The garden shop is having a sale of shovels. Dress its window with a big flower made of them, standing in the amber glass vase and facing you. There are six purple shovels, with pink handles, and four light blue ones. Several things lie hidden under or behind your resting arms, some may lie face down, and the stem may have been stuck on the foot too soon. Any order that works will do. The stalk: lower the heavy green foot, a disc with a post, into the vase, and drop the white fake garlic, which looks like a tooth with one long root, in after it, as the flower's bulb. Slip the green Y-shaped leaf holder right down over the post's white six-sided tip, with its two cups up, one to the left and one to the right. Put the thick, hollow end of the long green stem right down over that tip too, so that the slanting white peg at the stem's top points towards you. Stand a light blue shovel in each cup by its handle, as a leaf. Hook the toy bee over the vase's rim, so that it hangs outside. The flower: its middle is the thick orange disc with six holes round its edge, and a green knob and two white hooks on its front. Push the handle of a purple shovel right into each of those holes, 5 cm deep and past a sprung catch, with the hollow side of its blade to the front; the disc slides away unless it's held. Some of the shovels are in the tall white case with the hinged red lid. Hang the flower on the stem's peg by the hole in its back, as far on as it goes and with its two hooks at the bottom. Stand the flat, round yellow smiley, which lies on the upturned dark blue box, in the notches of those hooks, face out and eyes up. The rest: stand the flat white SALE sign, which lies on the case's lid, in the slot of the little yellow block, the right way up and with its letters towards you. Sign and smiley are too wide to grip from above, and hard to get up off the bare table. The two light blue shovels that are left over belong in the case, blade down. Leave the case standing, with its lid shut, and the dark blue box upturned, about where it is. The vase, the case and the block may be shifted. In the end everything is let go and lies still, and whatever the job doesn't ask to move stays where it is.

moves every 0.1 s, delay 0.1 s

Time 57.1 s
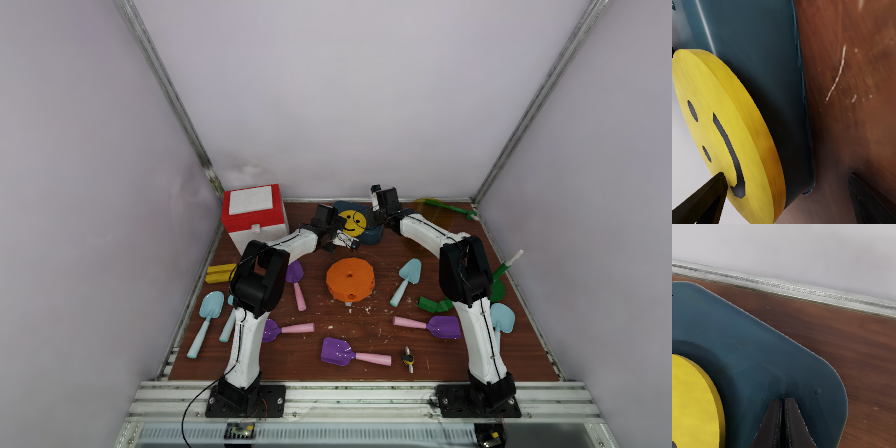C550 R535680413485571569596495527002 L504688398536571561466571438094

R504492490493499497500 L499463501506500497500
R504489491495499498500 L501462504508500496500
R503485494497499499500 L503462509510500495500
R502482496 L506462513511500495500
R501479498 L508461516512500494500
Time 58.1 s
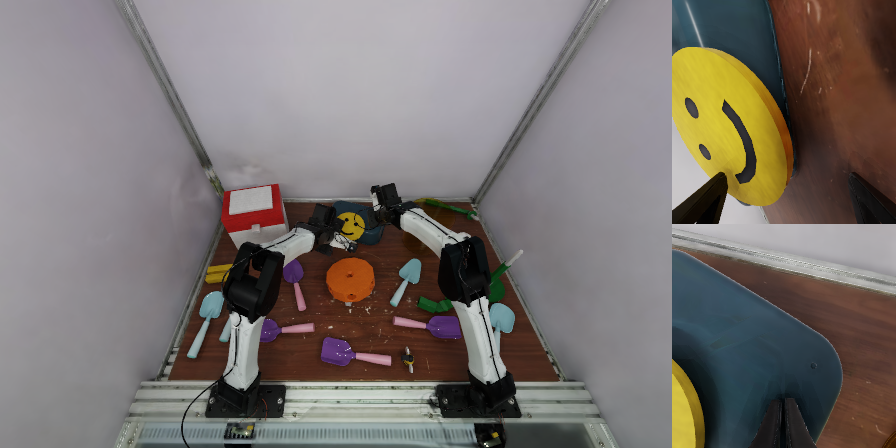C550 R536680408488580559596494528002 L501685394535574558465567435094

R498471507507499503500 L507478513508501496500
R497470508507499503500 L505488509505501498500
R497470508507499503500 L504493506503501498500
R498470508507500503500 L503497503
R498471508507500503500 L502499501
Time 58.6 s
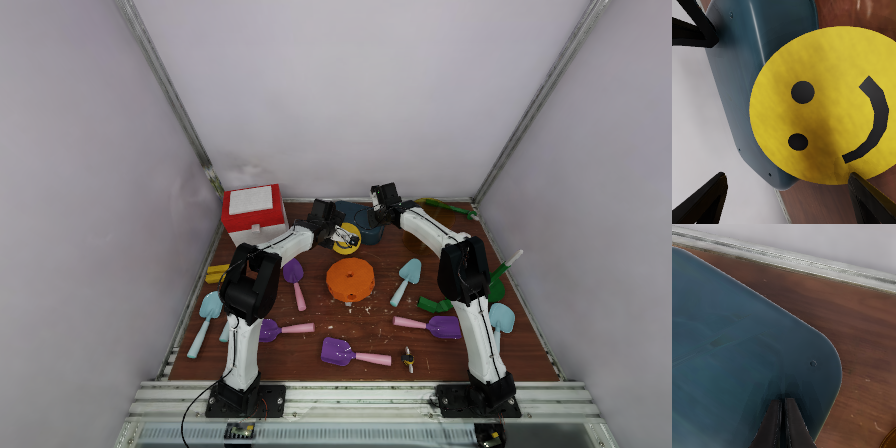C550 R536680408489580559596493528002 L502678397537568564467574441094

R498474506506500502500
R498477505506500502500 L501502500
R499479504505500502500 L501503499
R499482503504500502500 L500503499
R499484502504500501500 L500504499
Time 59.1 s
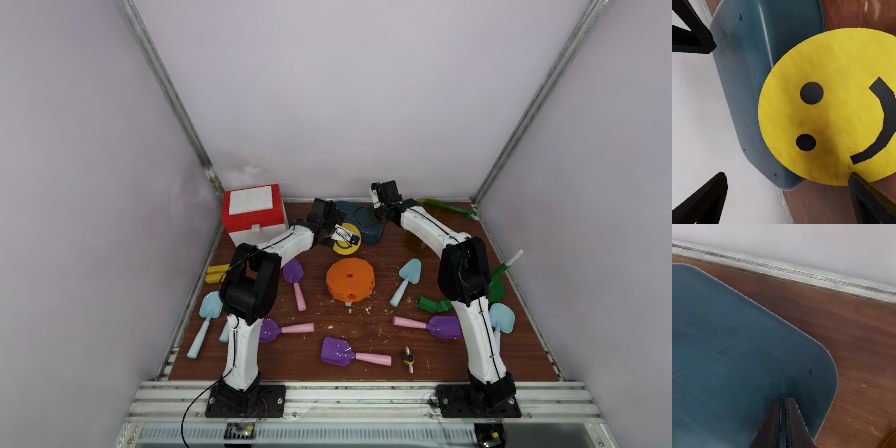C550 R536676409488578561596494527002 L503677397538567564468574442094

R499490502 L499504499
R500496501 L499504499
R500502500 L499504499
R501505499 L499504499
R501505499 L499504499
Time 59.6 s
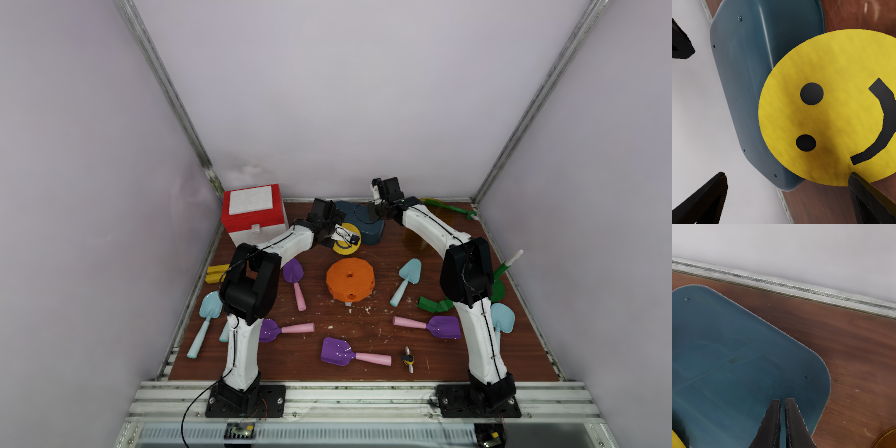C550 R535672410486576564596494527002 L503677397538567564468575442094

R501505499 L499504499
R501505499 L499503499
R500505499 L500503499
R500505499 L500503499
R500505499 L500503499
R500505499 L500503499
R500505499 L500503499
R500504499 L500503499
R500492492499499506528 L498500499499498498460
R499478486499498512528 L497496498499497496460
R497463475500497522515 L496492497499496493470
R493444471502496532500 L494489496498495491489
R490447471503495538500 L494483496499495489494
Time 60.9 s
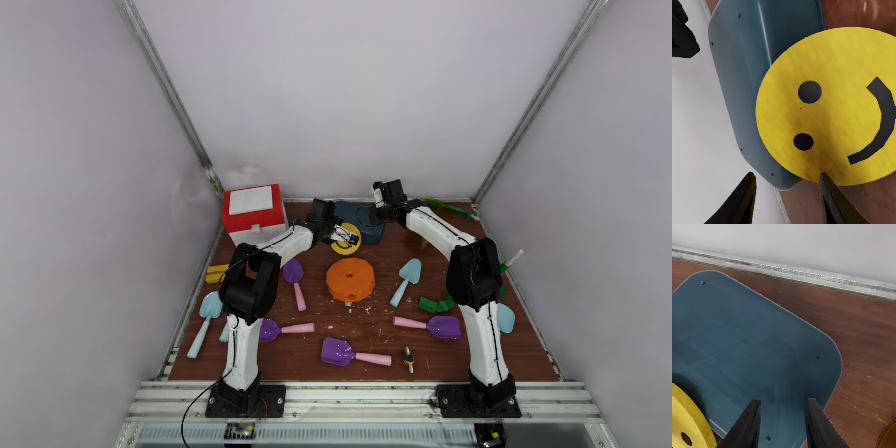C550 R535670404478577560595504530029 L502678397539567563470574440047

R485458474504493542500 L495475497501495488500
R479489474502489542500 L496468497502494486500
R474512473500486542500 L497465497502494485500
R475523475500486537500 L495461496501492481500
R478520477502486534500 L492457494500491477500
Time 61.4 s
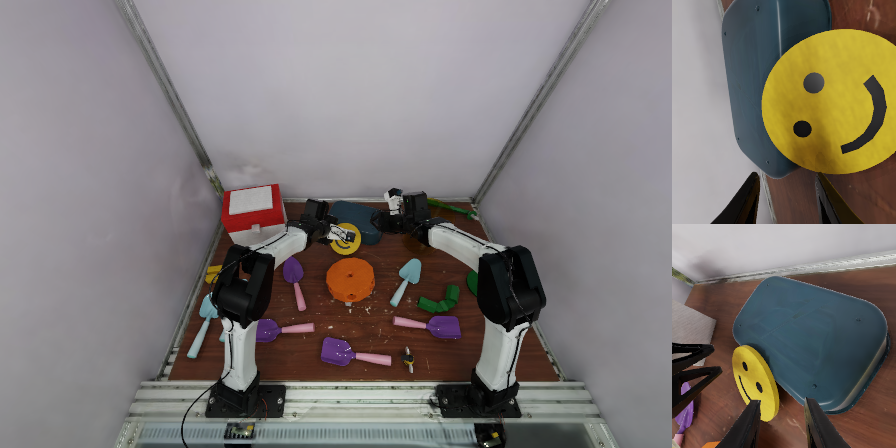C550 R534667390443561555582546534030 L499675396542565564482575436044

R482512482504487529500 L489451490499489471500
R486514483504488524500 L487444488498488466500
R490517485503490518500 L488440485497488462500
R493518485502491514500 L489439484496488460500
R495517487502493511500 L491441481495490458500
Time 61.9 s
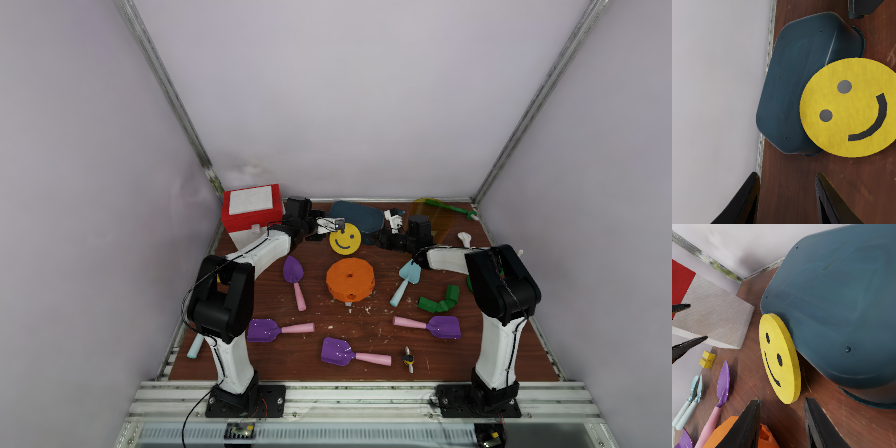C550 R530676382422541547561567542030 L492662392551553568517571432044

R497518489501494509500 L492443480493492458500
R499523491500496506500 L492445478492494458500
R500527494500497504500 L492446477492496459500
R501522496500498503500 L493448474491498459500
R501516497 L494449473491500460500
